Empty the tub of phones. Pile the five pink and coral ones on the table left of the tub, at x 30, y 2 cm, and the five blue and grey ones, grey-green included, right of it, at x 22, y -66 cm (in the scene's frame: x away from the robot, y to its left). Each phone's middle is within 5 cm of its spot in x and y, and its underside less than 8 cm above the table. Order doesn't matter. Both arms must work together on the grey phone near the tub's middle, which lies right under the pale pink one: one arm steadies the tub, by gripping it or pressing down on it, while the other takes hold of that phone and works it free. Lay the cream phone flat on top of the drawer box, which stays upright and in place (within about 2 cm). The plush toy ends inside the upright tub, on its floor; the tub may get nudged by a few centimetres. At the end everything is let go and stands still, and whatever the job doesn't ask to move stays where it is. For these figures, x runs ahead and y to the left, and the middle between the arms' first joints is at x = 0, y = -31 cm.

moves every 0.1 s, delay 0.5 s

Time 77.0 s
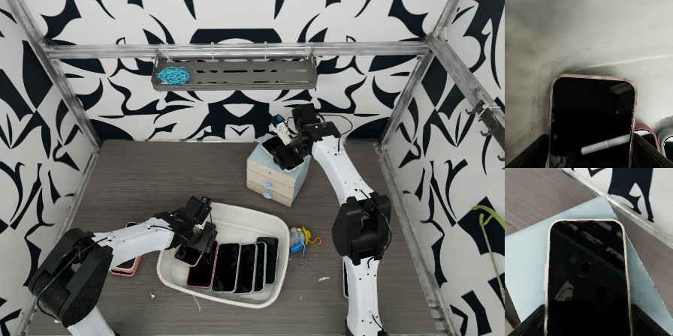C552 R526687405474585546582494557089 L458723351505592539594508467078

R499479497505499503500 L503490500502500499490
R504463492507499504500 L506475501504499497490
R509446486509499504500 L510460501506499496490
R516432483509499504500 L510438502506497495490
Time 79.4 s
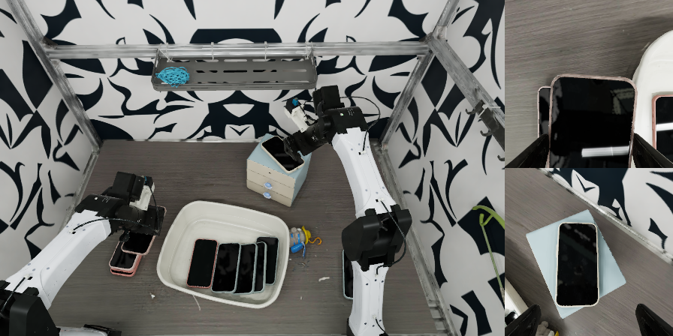C552 R534665399473582551582491557089 L421698349498593537599506489078

R498487498503499503500 L486507512508503499490
R499487498503499503500 L486512509507502499490
R499487498503499503500 L489506509506502499490
R499487498503499503500 L494505511507502499490
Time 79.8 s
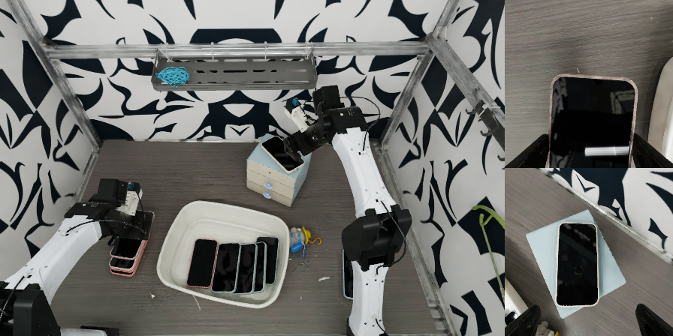C552 R534665399473582551582491557089 L412705348498593536599506492078

R499487498503499503500 L498504512507503499490
R499487498503499503500 L498505510506502499490
R499488498503499502500 L498504507504502498490
R499490499502499502500 L499501506504502498490
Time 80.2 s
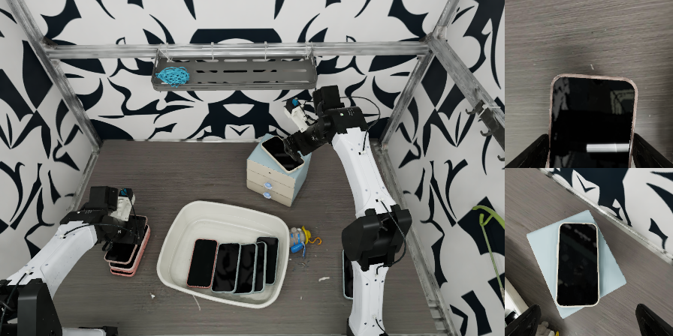C552 R534665399473582551581491557089 L408711348497593537600506492078

R499494500 L500499505503502498490
R500498501 L501500503502502498490
L501501502
L501502500501502498490
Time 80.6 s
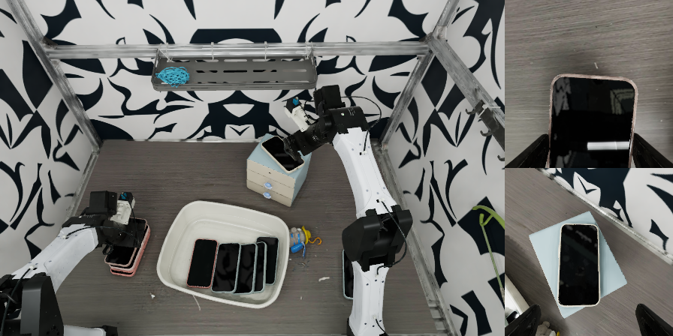C552 R534663399471581551581492558089 L407715348497593537599506492078

hold
L500497504503502499490
L500496504503502499490
L500496504503502499490
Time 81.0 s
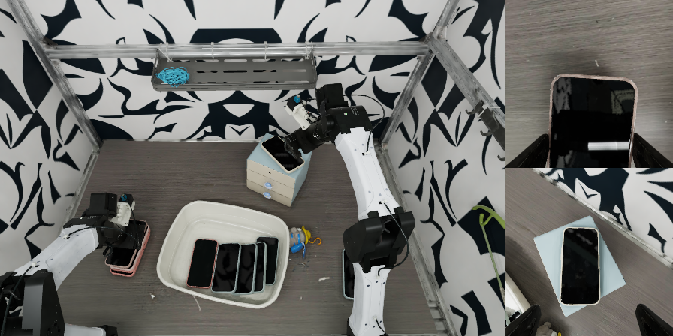C552 R534662398470580552581493558089 L407716347498593536599506492078

L500496504503502499490
L500496504503501499490
R500502501 L500496504503501499490
R500502501 L501496504503501499490
R500503501 L501496504503501499490
R500504501 L501496504503501499490
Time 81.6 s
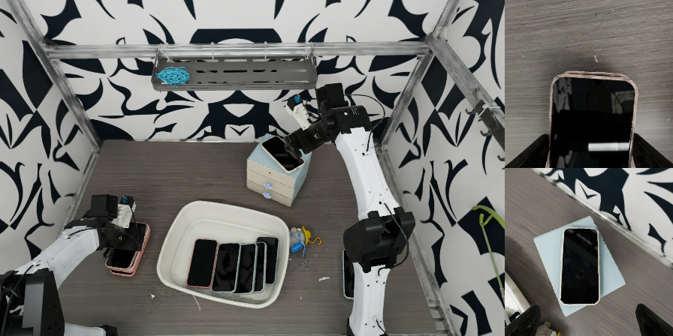C552 R534662398470580552581492558089 L407717347498593536599505491078

R500506500 L500496504503501499490
R500506500 L500496504503501499490
R500506500 L501496504502501499490
R500506500 L501496504
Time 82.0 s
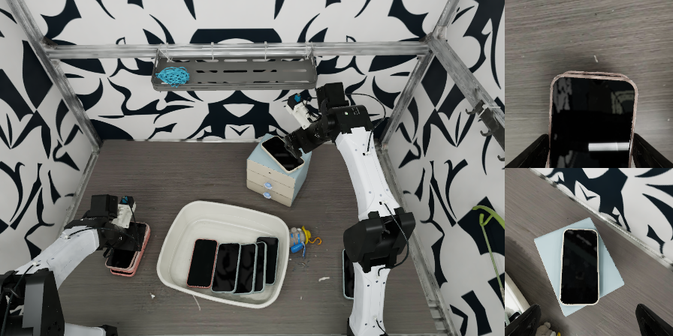C552 R534660399470579553581492558089 L407717347498593536599506491078

R500506501 L501496503
R500506500 L500496503
R500506500 L500496503
R500506500 L501496503
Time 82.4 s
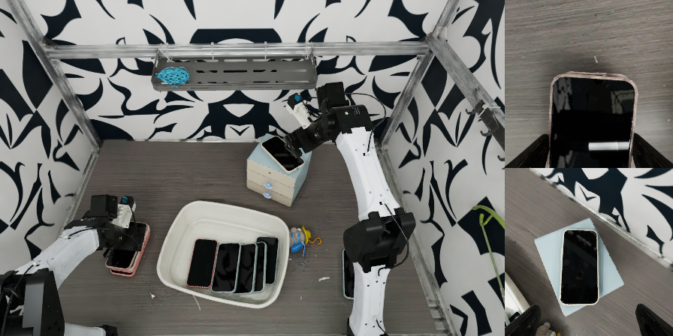C552 R534660399470579553581492558089 L407717347498593536599506491078

R500506500 L501496503
R500506500 L500496503
R500504501 L500496503
R500502501 L501496503
R500502501 L500496503
R500502501 L501496503
R499502501 L500496503
R499502501 L500496503
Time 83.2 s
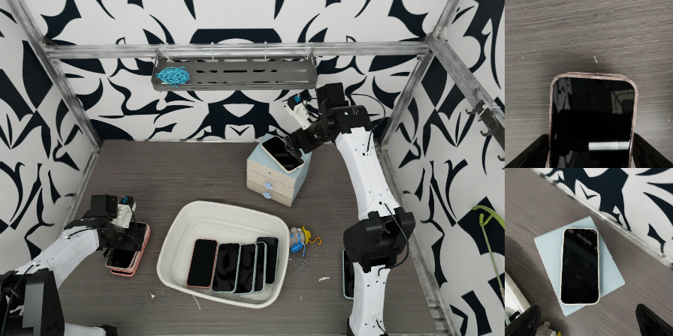C552 R534661398470580552581492558089 L407717347498593536599506491078

R500502501 L501496503502501499514
R500502501 L501496503502501499513
R500502501 L500496503502501499512
R500502501 L500497502
R499502501 L500497500
L501498500
L501491501502500499500
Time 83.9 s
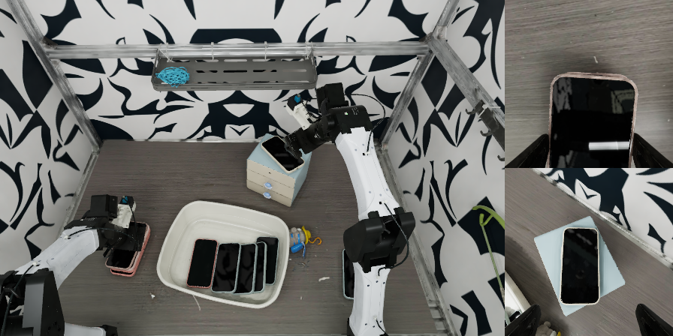C552 R534661398470580552581492558089 L407717347498593537599506491090

L501485502505501499500
L509469504508502499500
L518455505510504500500
L529456504506505500500
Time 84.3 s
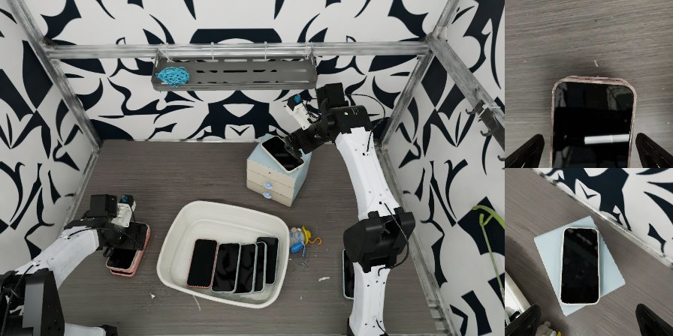C552 R534662398470580552581492558089 L407717348498593538599506490090

L537461504502506500500
L539471500497505500500
L525483495496502500500
L525490494495501501460
L529495494494501501460
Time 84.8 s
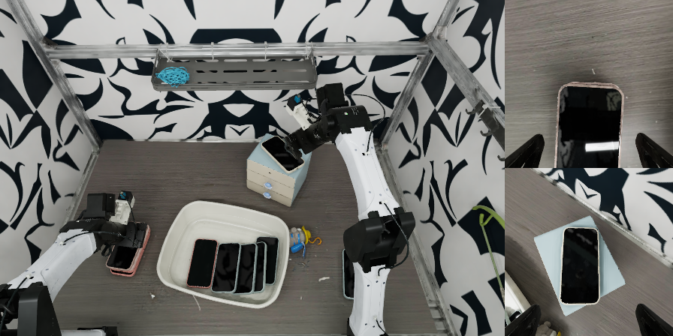C552 R534662398470580552581493558089 L411707350500588547599507486090

L538492497494503502473
L530492498496502501494
L527494499497501501500
L529498498496501501500
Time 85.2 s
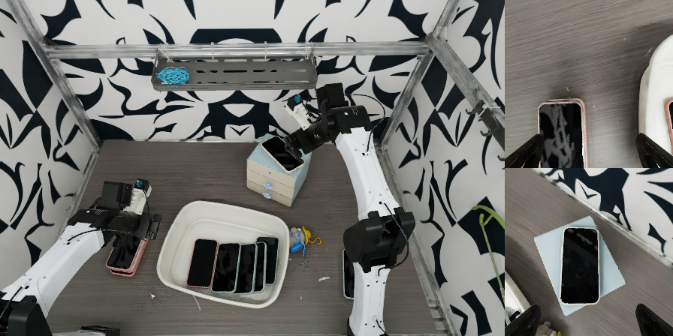C552 R534662398470580552581493558089 L422700351504588547598507479072

L537498500496502502500
L530497499497501501500
L528500499498501501500
L529503500497501502500
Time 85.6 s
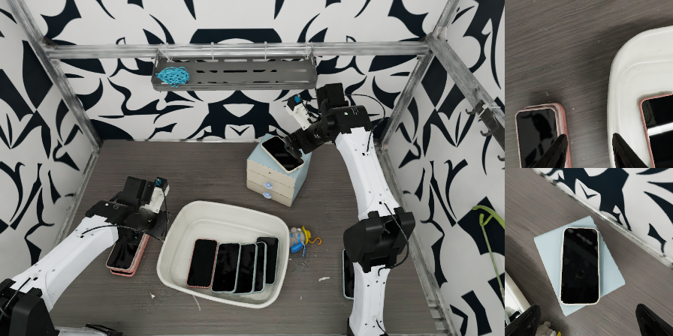C552 R534662398470580552581492558089 L434699352506590544596507472046

L537506502497502502500
L531504501498502502500
L527506500498502501500
L528509502499502501500
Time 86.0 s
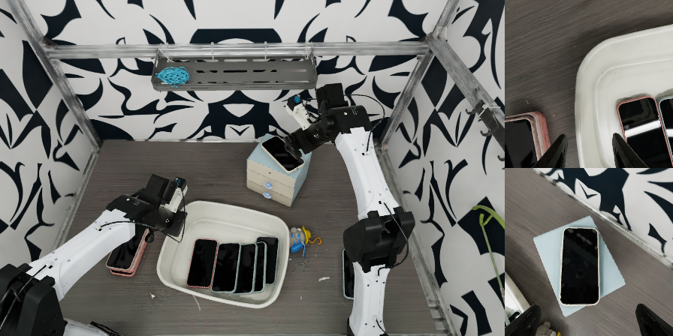C552 R534662399470580552581493558089 L445699352508591541594507467046

L534512504499503501500
L530510503
L523509504500501500500
L518507506501500500500
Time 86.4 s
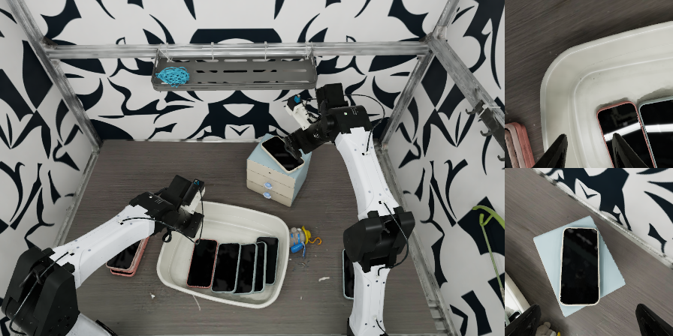C552 R534662399470580552581493558089 L456703352509592538592507461046

L517509506
L516509505501500500500
L513506504
L510503504501500500500
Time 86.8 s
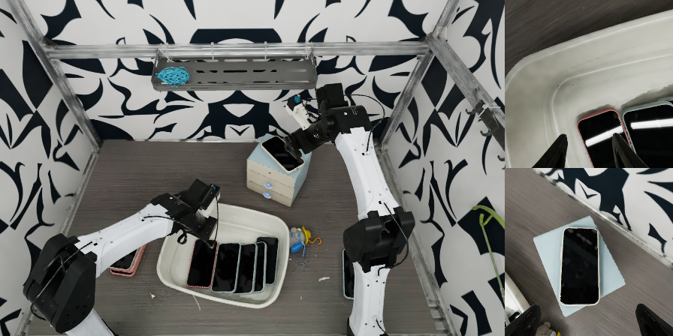C552 R534662399470580552581493558089 L465708351509593534590507456046

L507502504
L506503504
L505505503
L504507502
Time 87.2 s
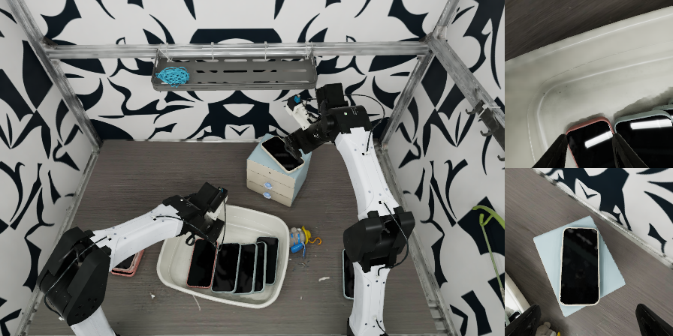C552 R534662399470580552581493558089 L470712352510594534589507455046

L503507501
L501506499
L500505497
L499505497
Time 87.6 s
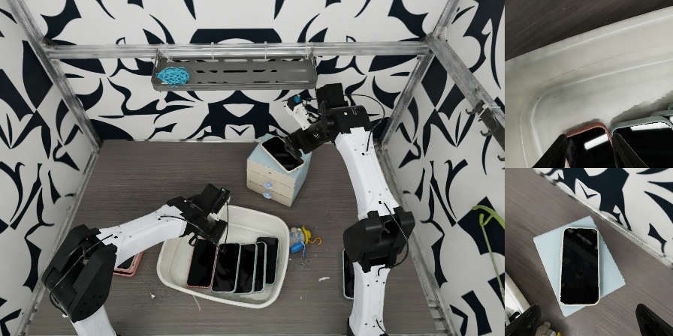C552 R534662399470580552581493558089 L471714353510593534589507454046

L499505496
L498505496
L498505496
L498505496
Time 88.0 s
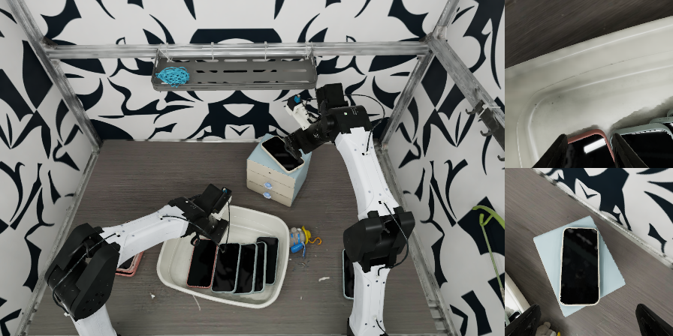C552 R534662399470580552581493558089 L472714354511593536589507454046

L498504496
L498504496
L498504497
L498504497
L498504497
L498504497
L498503497
L498503497
L498502497
L498502497
L498502497
L498502497
L498502497
L498502497
L498502497
L499502498
L499501499
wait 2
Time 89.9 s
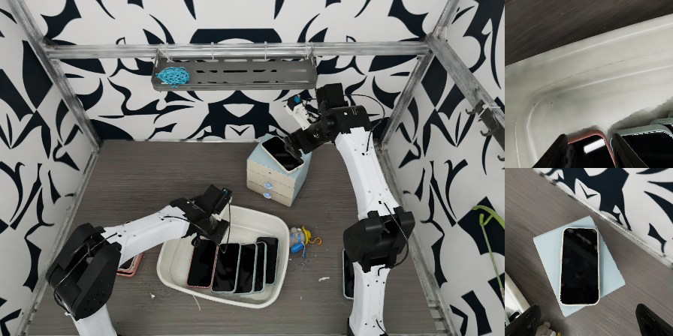C552 R534662399470580552581492558089 L472715354510593536589507455046

hold
L500504499499500501500
L499508499
L499511499498500502500
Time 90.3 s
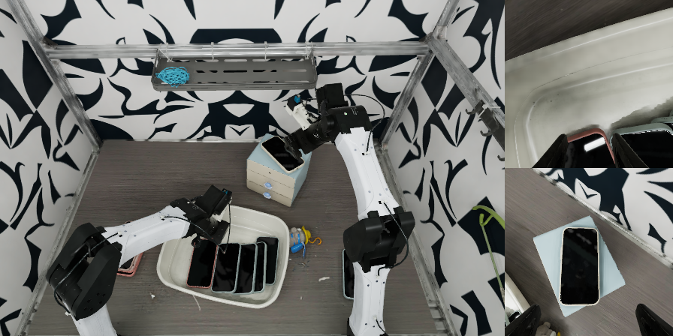C552 R534662399470580552581492558089 L472716353510593535589508455046

L499512499497500502500
L500511500497500502500
L500510500
L500508500498500501500
L500508501498500501500
L500510500
L500511500498500501500
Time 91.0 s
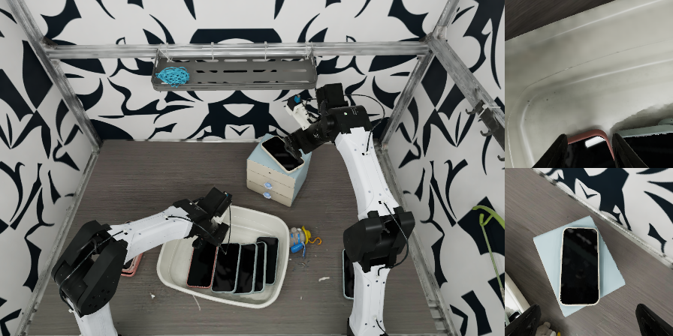C552 R534662399470580552581492558089 L471720352507595531589509455046

L500509500498500501500
L499510500498500501500
L500508500
L501506499
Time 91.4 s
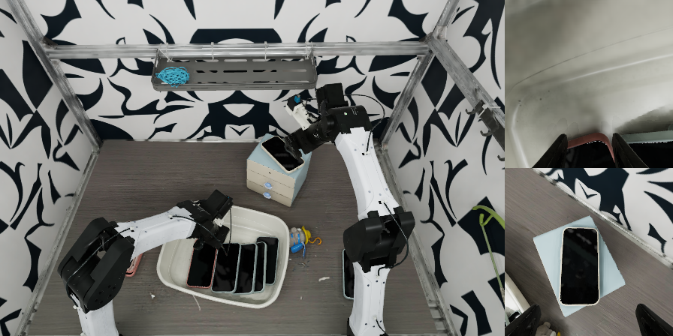C552 R534662399470580552581492558089 L470724351504596528589510454046

L501505499
L502505499
L502504499
L502504499
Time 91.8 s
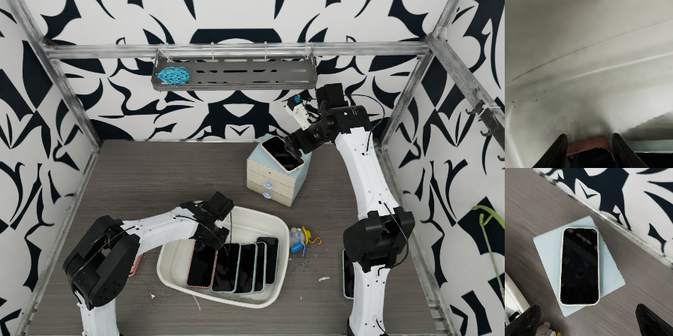C552 R534662399470580552581492558089 L470726351502596528588511455045

L498504497
L494504496
L489504495
L485504494
L480501495497501500500
L474501496497501501500
L474500496496501503500
L474500496497501503500
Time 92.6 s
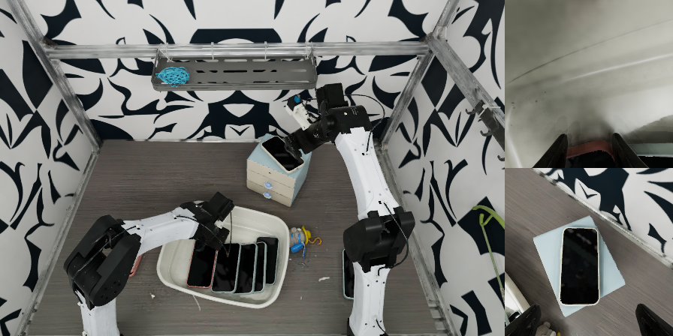C552 R534662399470580552581492558089 L470726352503596529589511455045

L476499495497502504500
L475499495497502504500
L475499496497501504500
L476499496497501504500
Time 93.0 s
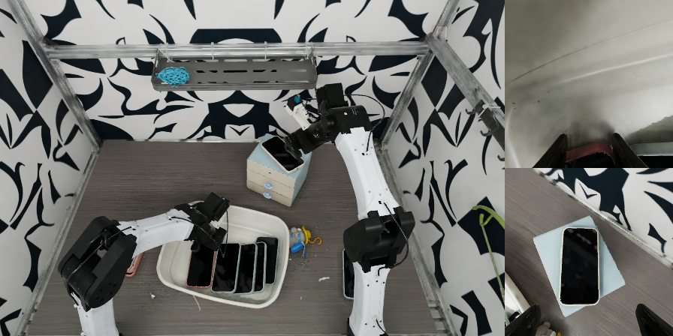C552 R534662399470580552581492558089 L468727352506595529589508455045

L477498495498501504500
L476499495498501504500
L478499495498501504500
L481500495498501505500
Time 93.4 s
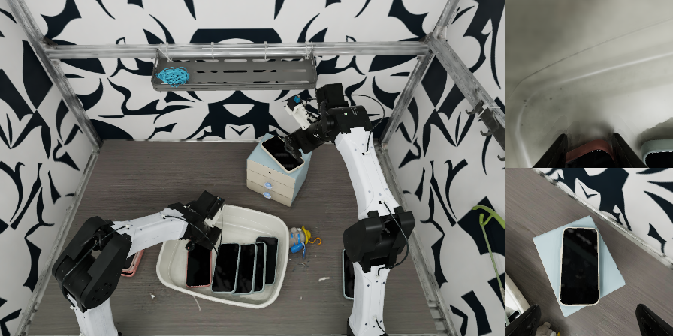C552 R534662399470580552581492558089 L464726352507596528589507455045

L483500495498501505500
L484500495498501505500
L484500495498501505500
L484500495497501505500
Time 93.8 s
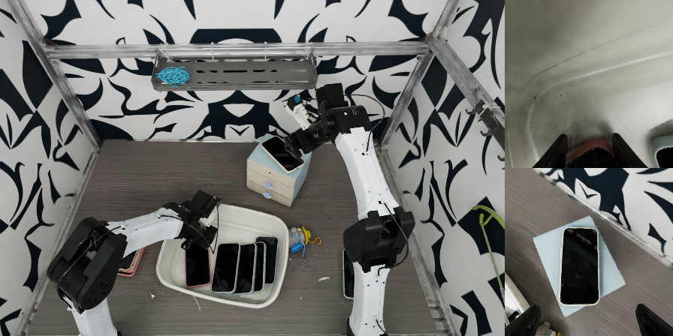C552 R534662399470580552581492558089 L461726353507596529589507455045

L484500495497500505500
L484500495498500505500
L484500495498500505500
L484500495497500505500
